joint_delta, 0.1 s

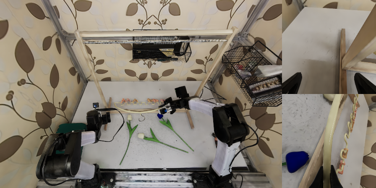R joints 17 115 74 -16 -39 -101, 418 -70 74, 23 72 -65, 69 36 63, 9. L joints 4 87 22 34 -4 -1, 371 344 65, 84 13 -53, 15 -99 -2, 93. Camera -58 63 802, 64 1 -77, 1 -100 0

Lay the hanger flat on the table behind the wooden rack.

R494611651438486518491
